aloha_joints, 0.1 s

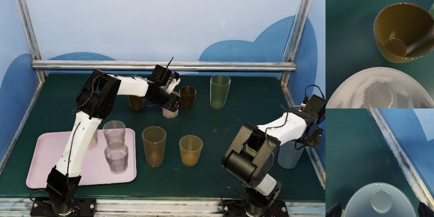R joints -46 54 37 -33 -14 -16, 218 -468 143, 61 -27 -74, -41 -91 -1, 97. L joints -35 131 98 -14 0 0, 485 -38 58, 55 -39 -74, -58 -81 0, 80. Camera -622 -20 963, 76 1 -65, 2 -100 0
[-0.615, 2.293, 1.706, -0.238, 0.007, -0.003, 0.82, -0.800, 0.942, 0.651, -0.581, -0.253, -0.282, 0.99]

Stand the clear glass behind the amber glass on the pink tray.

[-0.603, 2.171, 1.683, -0.343, 0.015, 0.004, 0.75, -0.742, 1.011, 0.959, -0.842, -0.206, -0.231, 1.00]
